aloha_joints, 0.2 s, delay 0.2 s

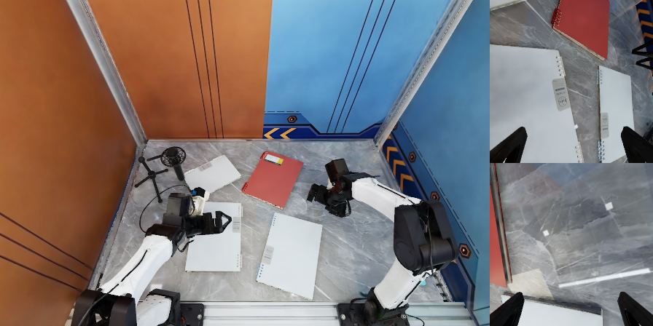R joints 12 102 66 -38 -8 37, 360 -206 58, 24 18 -95, -37 -89 -26, 94. L joints -9 65 32 -16 32 -19, 268 170 115, 46 -61 -64, -21 -78 59, 94. Camera -111 77 890, 63 0 -77, 0 -100 0
[-0.164, 1.128, 0.557, -0.287, 0.566, -0.325, 1.00, 0.201, 1.775, 1.147, -0.669, -0.135, 0.642, 1.00]

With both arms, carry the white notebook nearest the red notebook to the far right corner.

[-0.210, 1.130, 0.543, -0.285, 0.703, -0.410, 1.00, 0.101, 1.511, 0.865, -0.558, -0.400, 0.547, 1.00]
